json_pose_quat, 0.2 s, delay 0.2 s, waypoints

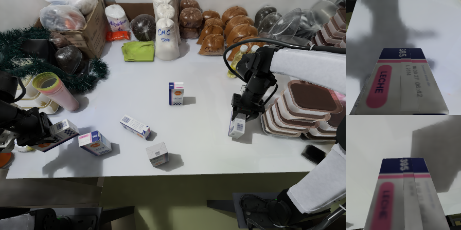R 303 -277 80, -21 6 -98, -36 -93 2, 34. L 263 370 119, 7 -7 -100, 86 50 2, 36. Camera 55 -7 563, 50 -4 -86, -7 -100 0
{"right": {"position": [0.303, -0.277, 0.080], "rotation": [0.009, -0.977, 0.181, 0.111], "gripper": 0.034}, "left": {"position": [0.263, 0.370, 0.119], "rotation": [0.046, 0.498, 0.866, -0.014], "gripper": 0.036}}

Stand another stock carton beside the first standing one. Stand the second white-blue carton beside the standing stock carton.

{"right": {"position": [0.339, -0.245, 0.110], "rotation": [0.125, -0.992, 0.017, -0.024], "gripper": 0.024}, "left": {"position": [0.313, 0.296, 0.153], "rotation": [0.203, 0.683, 0.700, 0.050], "gripper": 0.025}}
